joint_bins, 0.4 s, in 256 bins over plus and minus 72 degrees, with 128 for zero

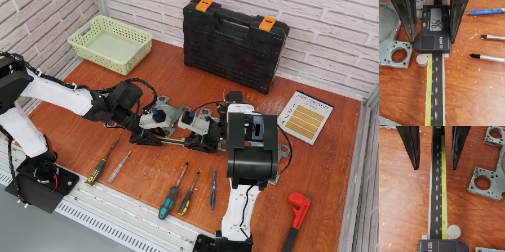R joints 17 104 62 -40 -47 -80, 266 -71 63, -18 72 -67, 97 25 1, 37. L joints -38 87 36 5 28 27, 236 23 61, 19 -74 -64, -97 -25 0, 36. Camera -236 -295 882, 55 25 -80, 42 -91 0

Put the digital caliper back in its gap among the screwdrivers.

128 128 128 128 128 128 58 128 128 128 128 128 128 87
